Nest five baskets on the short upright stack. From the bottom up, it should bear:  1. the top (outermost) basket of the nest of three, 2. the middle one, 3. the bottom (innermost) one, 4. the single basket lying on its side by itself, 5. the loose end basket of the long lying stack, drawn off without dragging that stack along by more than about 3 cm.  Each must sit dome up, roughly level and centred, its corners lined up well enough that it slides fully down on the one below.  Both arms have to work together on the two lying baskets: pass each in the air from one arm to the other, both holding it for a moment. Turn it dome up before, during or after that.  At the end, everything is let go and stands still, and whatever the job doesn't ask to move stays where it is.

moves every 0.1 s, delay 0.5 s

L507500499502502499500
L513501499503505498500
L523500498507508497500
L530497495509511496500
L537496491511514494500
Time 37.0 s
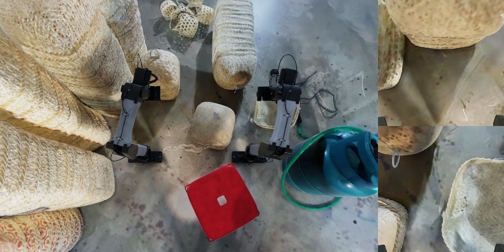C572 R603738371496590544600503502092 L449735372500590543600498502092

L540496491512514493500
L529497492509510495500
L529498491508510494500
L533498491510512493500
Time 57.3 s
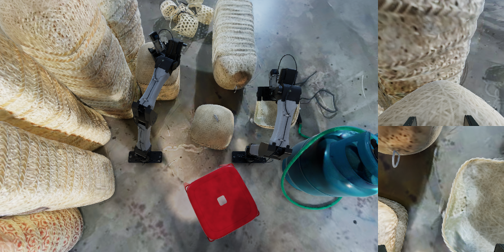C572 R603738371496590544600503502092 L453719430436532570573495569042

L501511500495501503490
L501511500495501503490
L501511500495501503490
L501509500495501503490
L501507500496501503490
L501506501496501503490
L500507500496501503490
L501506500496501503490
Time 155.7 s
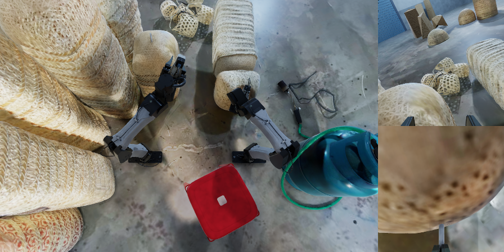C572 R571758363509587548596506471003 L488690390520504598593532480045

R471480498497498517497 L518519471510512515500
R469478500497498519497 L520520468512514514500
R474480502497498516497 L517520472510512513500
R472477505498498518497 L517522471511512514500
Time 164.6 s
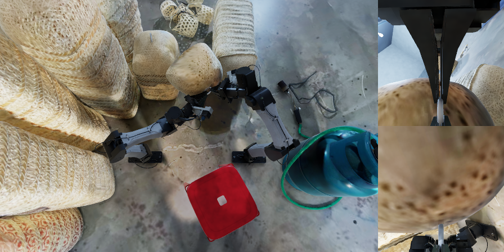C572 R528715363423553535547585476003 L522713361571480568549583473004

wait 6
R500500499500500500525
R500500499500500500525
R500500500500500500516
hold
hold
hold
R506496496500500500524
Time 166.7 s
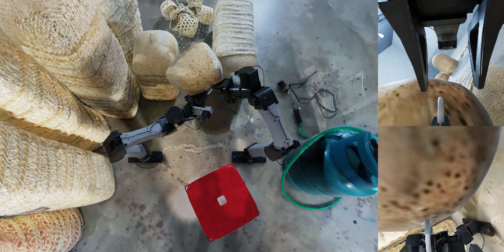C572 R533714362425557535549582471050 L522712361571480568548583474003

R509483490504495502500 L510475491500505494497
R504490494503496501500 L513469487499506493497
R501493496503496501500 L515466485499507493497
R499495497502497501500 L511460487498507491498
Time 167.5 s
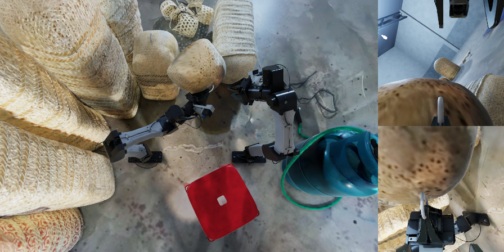C572 R547702355424554536547584473050 L524703360572475565553580472003

R500497497 L495461500495504491498
R500497497 L496472500497503493498
R499497497 L493473503496502493497
R500497497 L489473508495501493498
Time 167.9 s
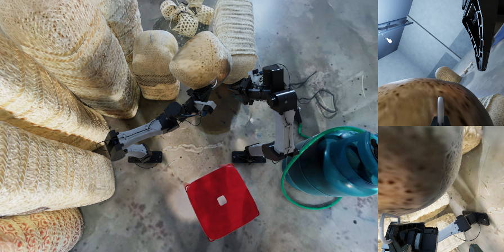C572 R547702355424554536547584474050 L525690358572469562559574468003

R500497497 L484464510494500491498
R500497498 L487471506496501492498
R500497498 L486472507496501492498
R500497498 L485474510494500492498
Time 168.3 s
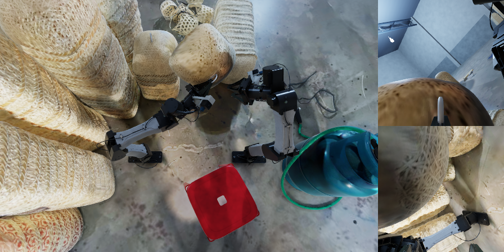C572 R547702355423554535547584474050 L524678357571466561564568464003

R500497498 L481468512493500490498
R500497498 L485474508495500492498
R500497498 L483475509495500491498
R500498498 L482476511494500492498
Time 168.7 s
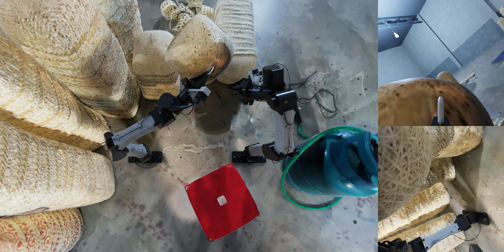C572 R547702355423554535547584475050 L519669359568463563569561462003

R500498498 L478472514493499490497
R500498498 L483478509495500492498
L481478509495500491498
L480479512493500491498
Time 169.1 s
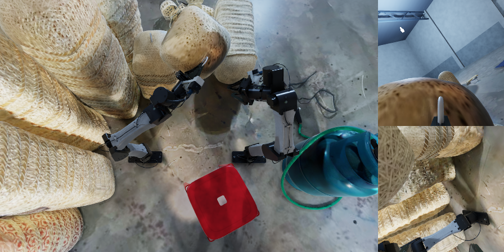C572 R547702355423554535547584475050 L513658362563461567575552459003

L476475515493499489498
L482480510495500490498
L480482510495500490498
L478483514493500490498
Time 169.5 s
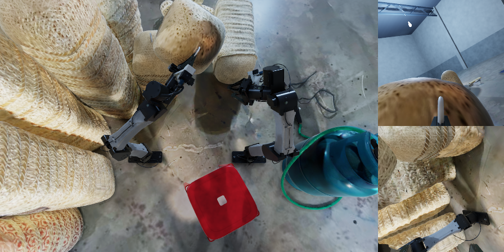C572 R547701355423553535547585475050 L505649366558459570580542458003

L473480518492499488498
L481484513494500489498
L480487514494499489498
L477491519492498489498
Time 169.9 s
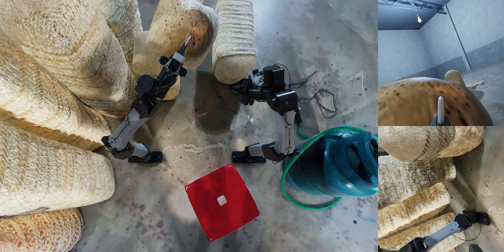C572 R547701355423553536547585475050 L497641369552457574586531459003

L471490525491497487498
L470495528491497486498
L470500530490497486498
L472506532489497487498
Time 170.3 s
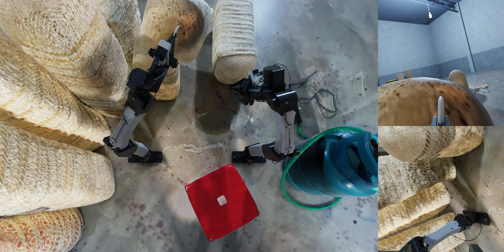C572 R547701355423553536547585476050 L488634374544457579590519460003

L484505523492500491497
L487511524491500492498
L485516527490500493498
L480519533489498493497
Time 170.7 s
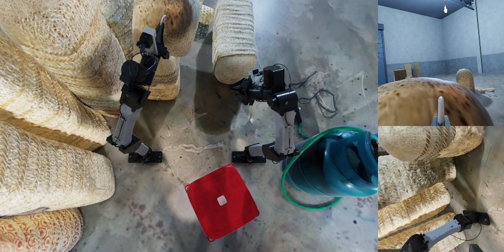C572 R547701355423553536547585476050 L477631381533459585594504466003

L487516526491499494497
L491520527491500495498
L489523527490501496497
L485528531488500496498
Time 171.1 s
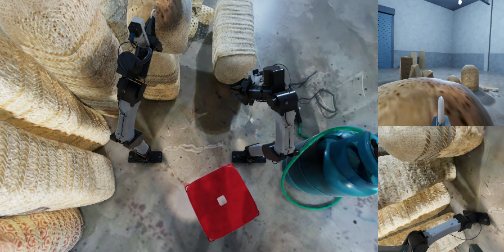C572 R547701355423553536547585476050 L470633388526464590595492469003

L492522525491501497497
L495524526491501498498
L494527526490501498497
L491529527489501498497
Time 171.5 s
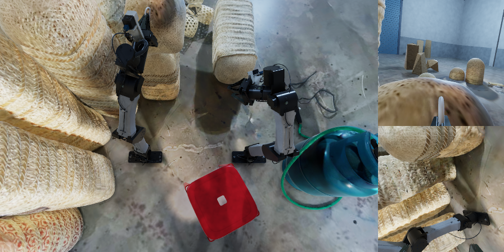C572 R547701355423553536547585476050 L462639398520474594595483475003

L493534529488501498497
L494537530488502499497
L496533525490502499497
L497540527488501500497
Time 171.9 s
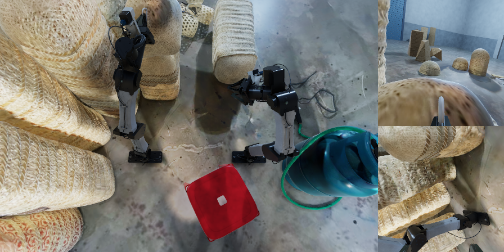C572 R547701355423553536547585476050 L458646405518484597595477479003

L498546529486501500497
L499536523489501500498
L498538522489501500497
L498543523489501501497
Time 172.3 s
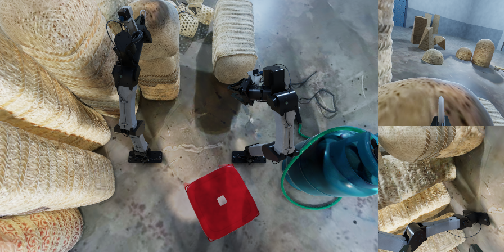C572 R547701355423553536547585476050 L454654412517493598595473482003

L498546523489501501497
L498537516491501501497
L496522506495500501497
L497516502497500501497
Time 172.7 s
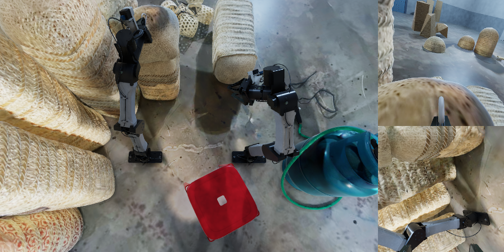C572 R547701355423553536547585476050 L453663418517503598594471484003

L497519503496500502497
L498520503496500502497
L497515502497500502497
L497515502497499502497
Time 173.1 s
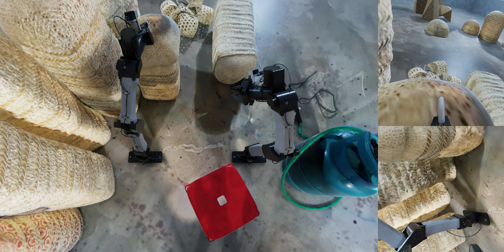C572 R547701355423553536547585476050 L453675425518514597594470487003

L497516503497499502497
L497517503497499502497
L497516503497500502497
L497518503496500503497
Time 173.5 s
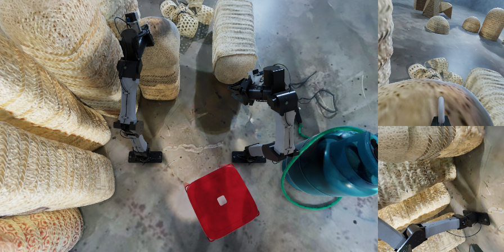C572 R547701355423553536547585476050 L453679425518516597594469487003

L497519504496499503497
L497518504496499503497
L497517504496499503497
L497510502498500502497
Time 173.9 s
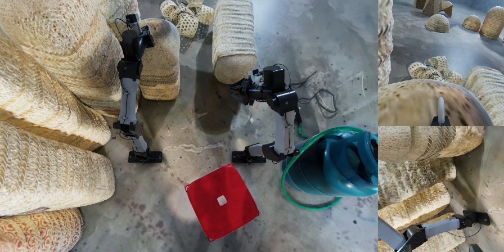C572 R547701355423553536547585476050 L453680425518517597594469487003

L497510502498500502497
L497510502498499502497
L498509502498499502497
L498509501
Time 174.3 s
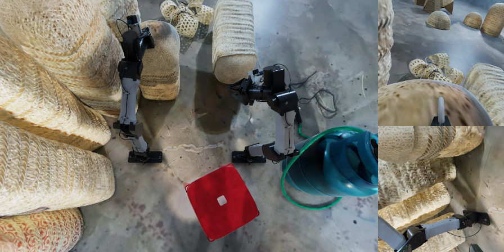C572 R547701355423553536547585476050 L453683426518519596594469488003

L498509501
L499509501
L499508501
L498508501
L498508501
L499508501
L499508501
L498508501
L499508501
L499508501
L499508501
L499508501
L498508501
L498506501
L498505500
L498505500
L499505500
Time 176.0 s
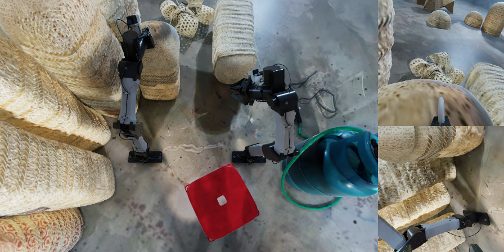C572 R547701355423553536547585476050 L453684426518520596595469488003

L499505500
L498508500
L498510500
L498508499
L498504498
L498500498
L498498497
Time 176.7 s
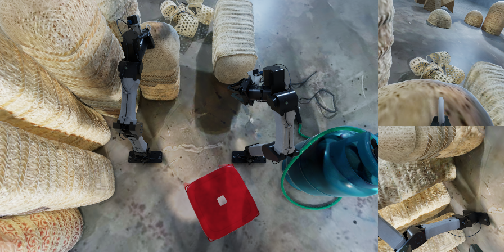C572 R547701355423553536547585476050 L453685426518520596595469489003

L498498497501500501526
L498498498501500501526
L498498498501500501518
L498498498
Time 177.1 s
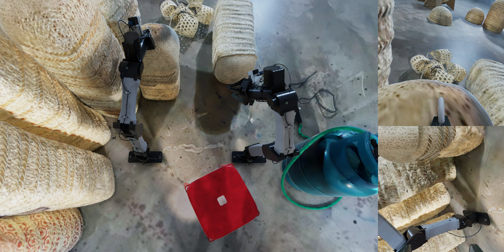C572 R547701355423553536547585476050 L453687427518522596595470489003

L498498498
L498498498
L497490491501500502536
L496483485501500502536
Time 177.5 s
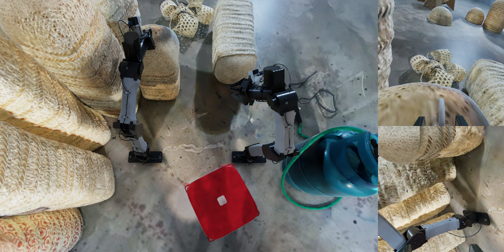C572 R547701355423553536547585476050 L453687427518521596595470489028

L496473474502500501518
L496466467503500501500
L498465459503500501500
L500460452504500501500
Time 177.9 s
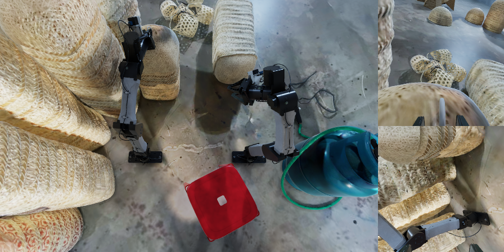C572 R547701355423553536547585476050 L453687427518522596595470489037

L503461452505500501500
L504466457505499501500
L504477469504499501500
L502485476503498501500
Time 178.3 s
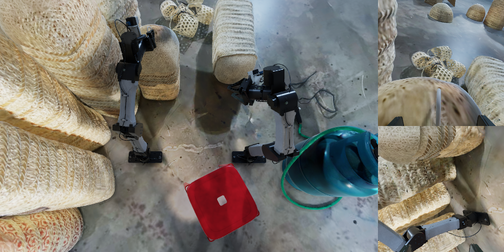C572 R547701355423553536547585476050 L452683420518525595595470490064

L502490481
L502491481
L501489482
L499491486
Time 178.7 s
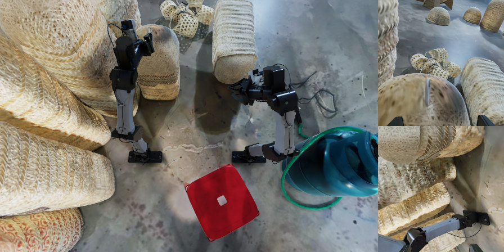C572 R547701355423553536547585476050 L453672406519522596595470488064

L499492488
L500493488
L501493487
L501492486
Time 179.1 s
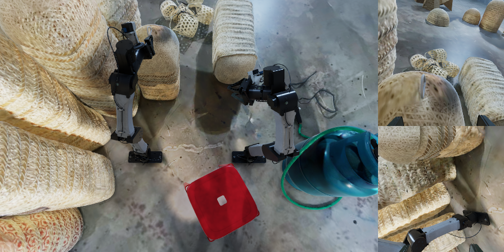C572 R547701355423553536547585476050 L454670401518522596595471488064

L501493487
L500495490
L499495492
L499497494
